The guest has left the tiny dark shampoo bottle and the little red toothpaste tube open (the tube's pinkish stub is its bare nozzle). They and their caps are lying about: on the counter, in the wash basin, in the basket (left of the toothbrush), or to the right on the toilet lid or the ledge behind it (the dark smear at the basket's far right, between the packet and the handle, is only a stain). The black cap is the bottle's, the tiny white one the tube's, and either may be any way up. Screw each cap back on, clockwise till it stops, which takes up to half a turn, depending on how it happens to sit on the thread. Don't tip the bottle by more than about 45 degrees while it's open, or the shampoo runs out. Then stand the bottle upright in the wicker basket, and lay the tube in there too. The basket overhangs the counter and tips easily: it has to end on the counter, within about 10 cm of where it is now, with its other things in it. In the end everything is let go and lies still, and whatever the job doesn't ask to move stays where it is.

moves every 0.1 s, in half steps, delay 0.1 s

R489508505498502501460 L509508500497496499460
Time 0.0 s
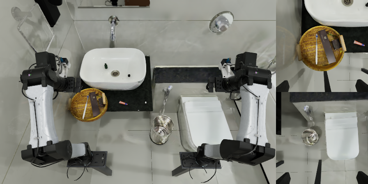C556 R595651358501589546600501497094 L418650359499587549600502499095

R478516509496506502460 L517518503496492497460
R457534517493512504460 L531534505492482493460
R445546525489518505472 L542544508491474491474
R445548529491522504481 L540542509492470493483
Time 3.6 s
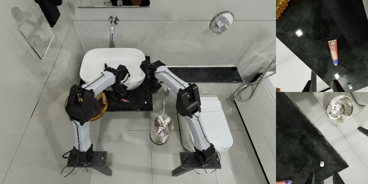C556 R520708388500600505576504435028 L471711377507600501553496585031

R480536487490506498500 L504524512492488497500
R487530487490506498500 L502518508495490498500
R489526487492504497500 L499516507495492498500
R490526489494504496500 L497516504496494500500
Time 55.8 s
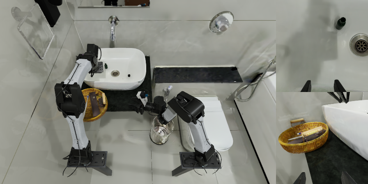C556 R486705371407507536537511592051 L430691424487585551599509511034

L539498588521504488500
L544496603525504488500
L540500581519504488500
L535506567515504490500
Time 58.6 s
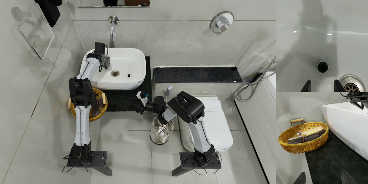C556 R486705371407507536537511592051 L437700448493578563600501510034

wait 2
L499508503
L498516505
L499524512
L499528516
L498524519499498498500
L499512516
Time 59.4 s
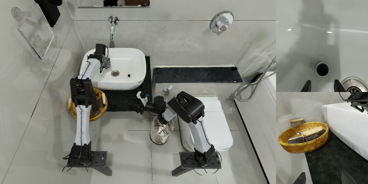C556 R486705371407507536537511592051 L438705450493578562599501510034

L498506514
L499506507
L498512505
L497516504
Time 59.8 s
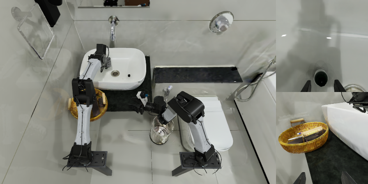C556 R486705371407507536537511592051 L438706452493577563599500510034

L497518504
L497514504
L498508501
L498504496
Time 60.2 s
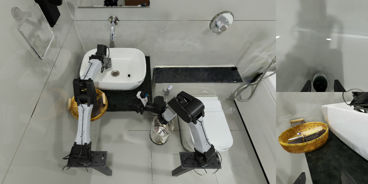C556 R486705371407507536537511592051 L438708454493578563599500510034

L499502494
L499502494
L499502494498500501494
L497502495498500501494
L498502496498500501488
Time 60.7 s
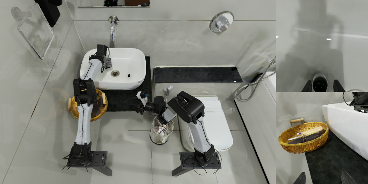C556 R486705371407507536537511592051 L438708453493578562599500510029

L498502496498500501488
L500502496498502501488
L500500496498502501489
L501500497500502500494
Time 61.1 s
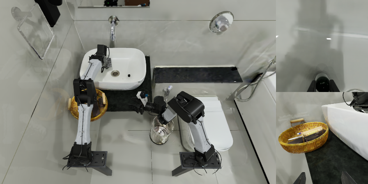C556 R486705371407507536537511592051 L438708453493578562599500510020

L499500498500500500489
L499500498500500500494
L500500496498500501494
L500500496498500501494
